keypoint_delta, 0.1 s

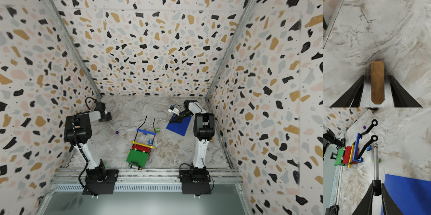R 106 767 498, -77 63 -15, 21 46 86, 18. L -457 855 579, -17 87 47, 94 0 34, 54. Camera 872, 3 76 64, 100 -4 0

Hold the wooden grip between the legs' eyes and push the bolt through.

R500499500503509516496492485 L500500500504500502496500498
